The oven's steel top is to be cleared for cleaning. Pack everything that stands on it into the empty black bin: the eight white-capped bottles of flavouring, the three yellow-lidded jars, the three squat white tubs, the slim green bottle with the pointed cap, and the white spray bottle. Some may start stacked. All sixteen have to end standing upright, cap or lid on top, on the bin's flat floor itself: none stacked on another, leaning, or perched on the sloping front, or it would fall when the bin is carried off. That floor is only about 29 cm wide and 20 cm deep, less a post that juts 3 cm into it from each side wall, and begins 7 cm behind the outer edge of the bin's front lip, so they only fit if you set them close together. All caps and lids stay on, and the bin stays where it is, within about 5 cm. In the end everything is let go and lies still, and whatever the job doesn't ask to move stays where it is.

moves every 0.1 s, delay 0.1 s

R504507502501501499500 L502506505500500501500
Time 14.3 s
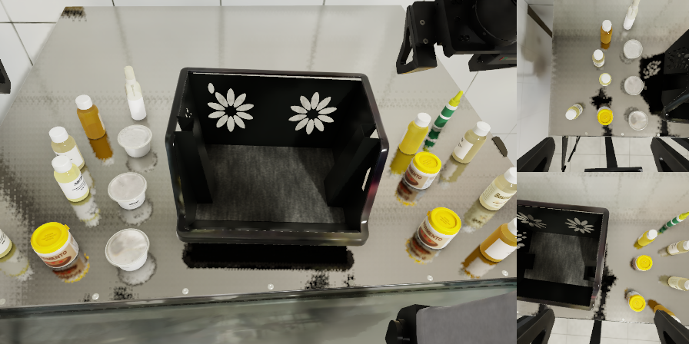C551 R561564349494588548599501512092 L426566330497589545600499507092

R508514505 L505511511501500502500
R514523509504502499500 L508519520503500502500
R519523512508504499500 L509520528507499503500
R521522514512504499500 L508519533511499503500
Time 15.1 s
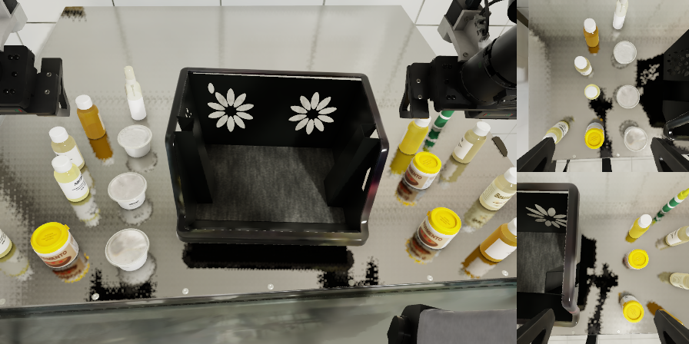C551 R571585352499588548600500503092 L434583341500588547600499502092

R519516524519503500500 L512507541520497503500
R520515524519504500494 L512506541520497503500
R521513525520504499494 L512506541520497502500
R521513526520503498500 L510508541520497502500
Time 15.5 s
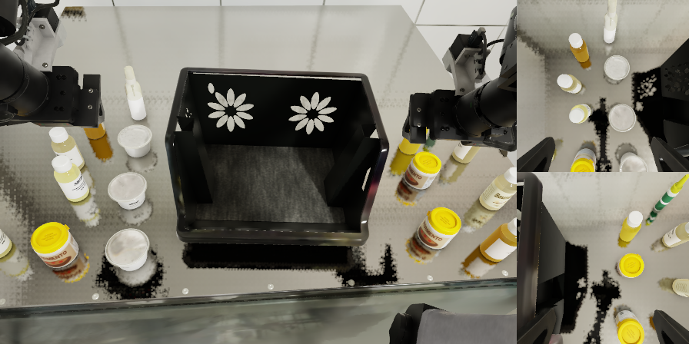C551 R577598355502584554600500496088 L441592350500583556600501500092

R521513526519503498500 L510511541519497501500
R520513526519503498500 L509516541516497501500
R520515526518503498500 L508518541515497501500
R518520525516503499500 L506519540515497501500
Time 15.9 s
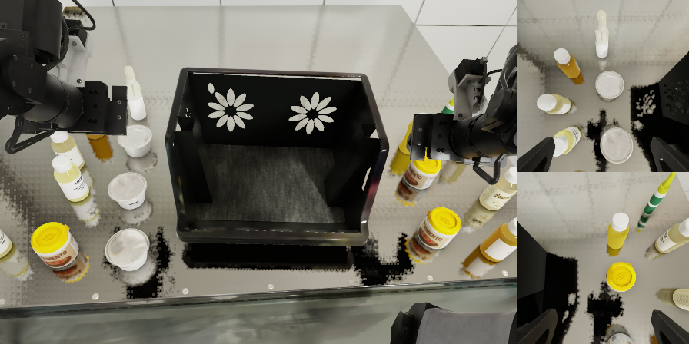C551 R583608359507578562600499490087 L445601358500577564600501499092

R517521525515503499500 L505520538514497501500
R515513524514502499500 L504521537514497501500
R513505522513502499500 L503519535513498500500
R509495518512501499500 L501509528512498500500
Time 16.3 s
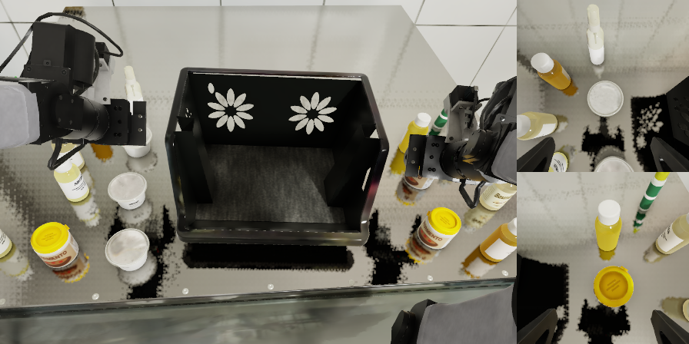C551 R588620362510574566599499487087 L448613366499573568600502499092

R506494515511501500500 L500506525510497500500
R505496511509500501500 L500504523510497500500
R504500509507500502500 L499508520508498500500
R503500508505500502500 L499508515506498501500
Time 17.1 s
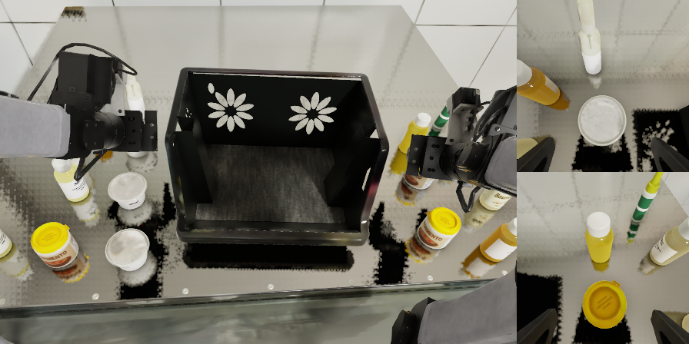C551 R590621366512569571599498485087 L449622374499568573600501500092

R499496504504499502500 L498505509504498501500
R499497503503499502500 L498504509504498501500
R500498502 L497505509503498501500
L497503508503498501500
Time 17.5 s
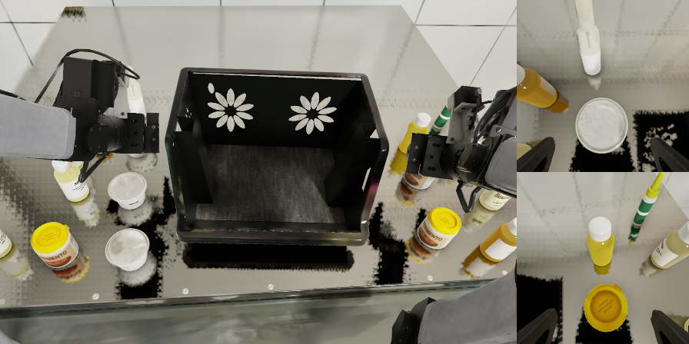C551 R590620366511567573599499486087 L449624376499568573600501500092

L497500507503498501500
L497497506504498501500
L497496506504498501500
L497497505504498501500
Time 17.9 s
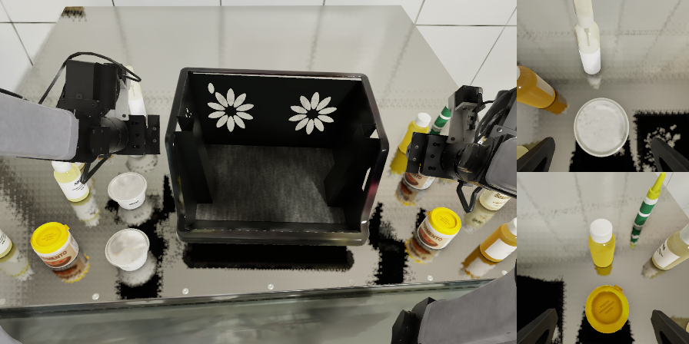C551 R590620367510567574599500486087 L449625376499568573600501499092

L497498505503498501500
L498499504
L498500502
hold
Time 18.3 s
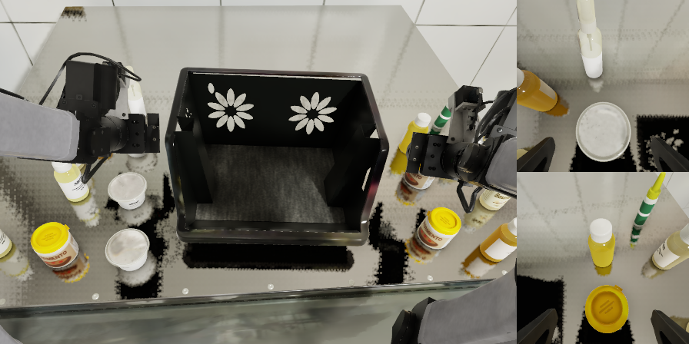C551 R590620367510567574599500486087 L448625377498566575600502501092

hold
hold
hold
hold
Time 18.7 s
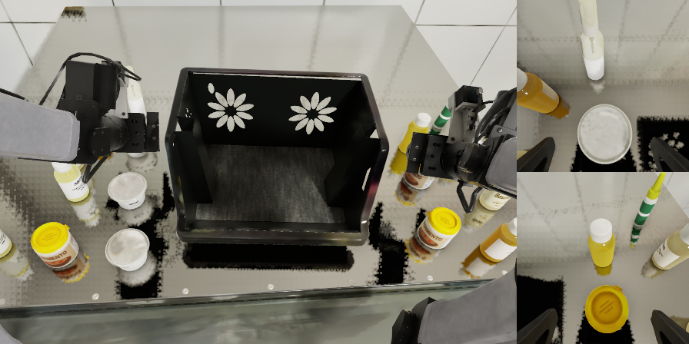C551 R590620367510567574599500486087 L448625378497565576600502501092

L501507503
L502512507
L502513508
L502510508
L501504510
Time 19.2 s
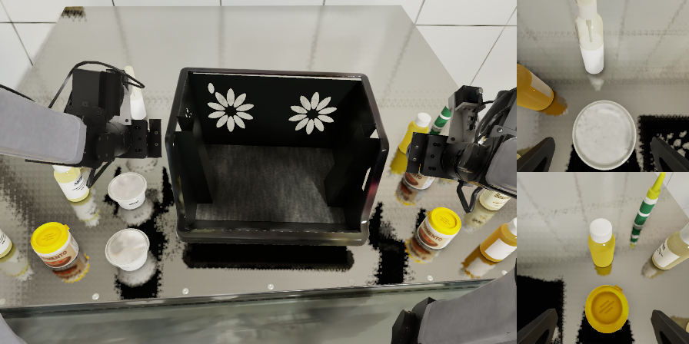C551 R590620367510567574599500486087 L448630378497568574600502501092

L501501511503500499500
L501502510
L500501510
L500500510503500499500
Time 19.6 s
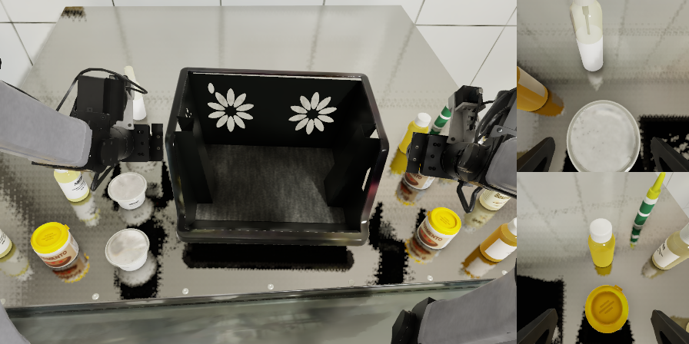C551 R590620367510567574599500486087 L448633379497568574600502501092

L500500510503500500500
L501497510503500500500
L500495509
L500493508
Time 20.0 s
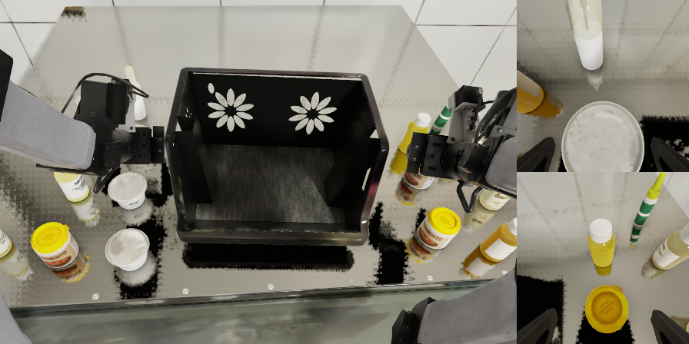C551 R590620367510567574599500486087 L448635380497567574600502502092

L500492508
L500493507
L500493507
L500494507
L500494506
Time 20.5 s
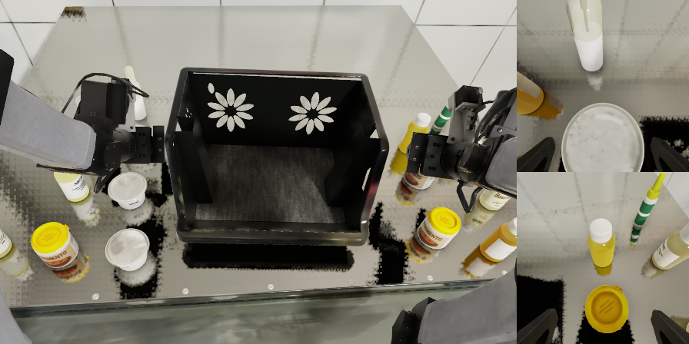C551 R590620367510567574599500486087 L449635380497567574600502502092

L500495504
L500497502
hold
hold
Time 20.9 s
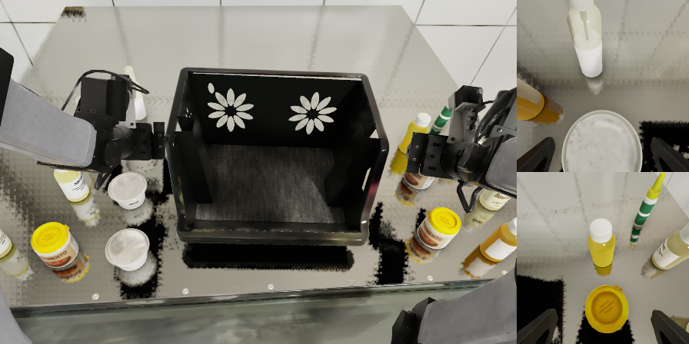C551 R590620367510567574599500486087 L449634382497566575600502502092

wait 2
L500500500500500500460
L500500500500500500460
L500500500500500500460
L500500500500500500460
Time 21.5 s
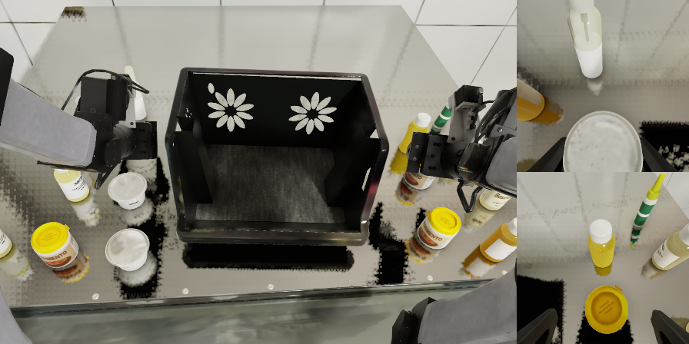C551 R590620367510567574599500486087 L449634382497566575600502502064

L500500500500500500460
L500500500500500500460
L500492500
L500483499
L500469499
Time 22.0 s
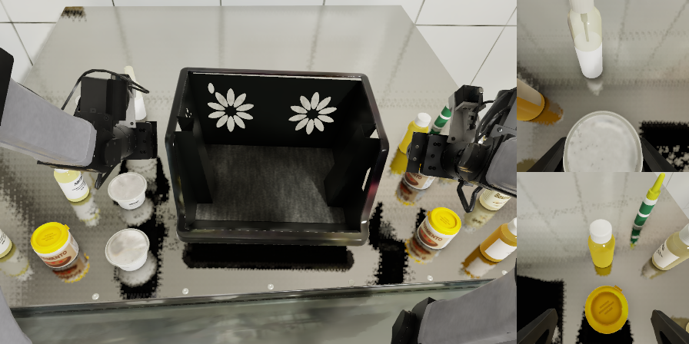C551 R590620367510567574599500486087 L449634382497566575600502502064

L500456497
L501437496
L502428494
L505427490
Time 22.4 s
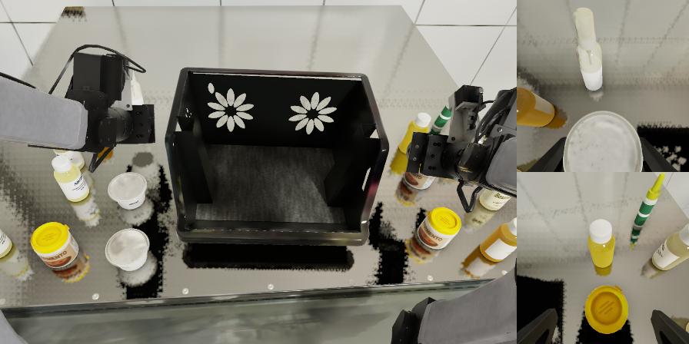C551 R590620367510567574599500486087 L449622383497564576600502502064

L508432485496500500490
L513438480494499500490
L517441477494498500490
L521450475494497500490
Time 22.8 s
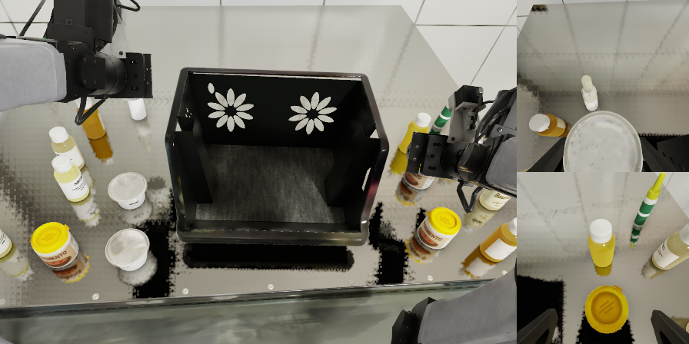C551 R590620367510567574599500486087 L452598385498562579600502501064

L523456475495497500490
L524465477495496500490
L524471478496495500490
L527477480497495500490
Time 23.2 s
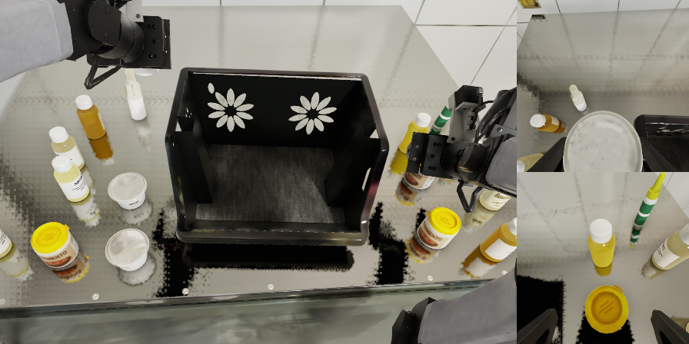C551 R590620367510567574599500486087 L463584382498563578600501501064

L529483482497494500490
L530493484497493501490
L531502486497493501490
L530515488496492502490
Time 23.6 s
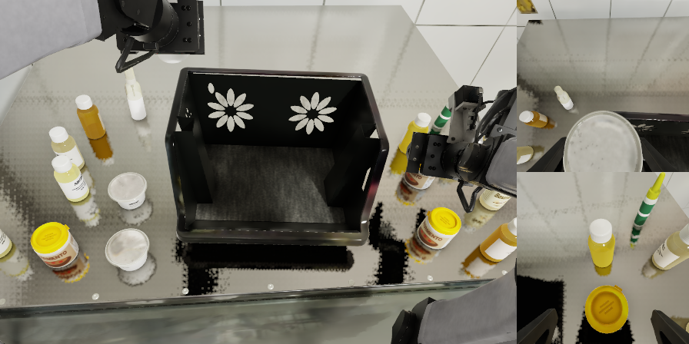C551 R590620367510567574599500486087 L476576378498561579600500503064

L528522489496492502490
L525524491497491502490
L523524492498491501490
L521526494499491501490
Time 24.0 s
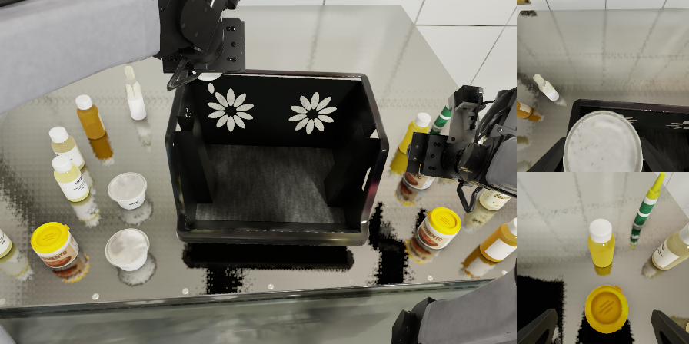C551 R590620367510567574599500486087 L489582376495563577600501506064

L520529495499492501490
L518531496500492501490
L516534498500493500490
L513538499501493500490
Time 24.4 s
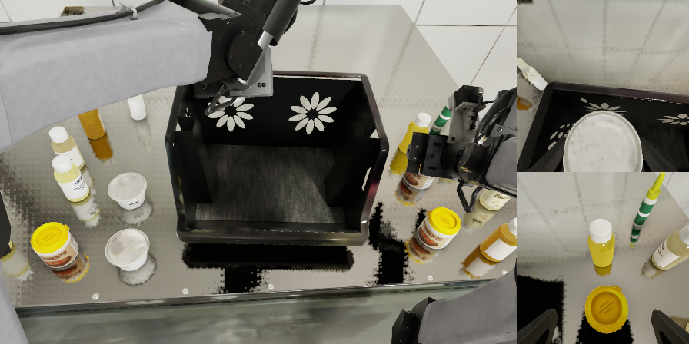C551 R590620367510567574599500486087 L498591374491565576599501510064

L510543499500493501490
L506548498500494502490
L503548499500494501490
L499548499500495501490
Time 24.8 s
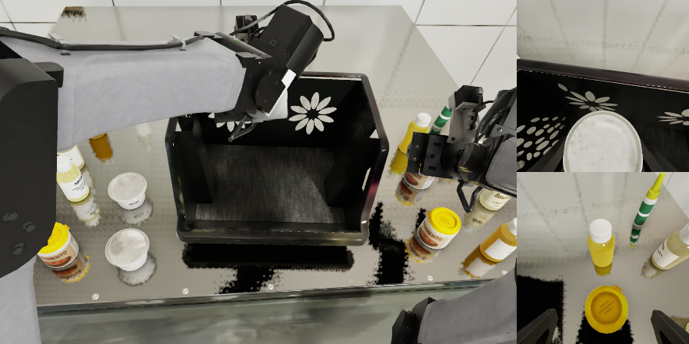C551 R590620367510567574599500486087 L503603374489565575599501514064

L497545501500495501490
L496533500501496501490
L496529500501497501490
L495526500501497501490
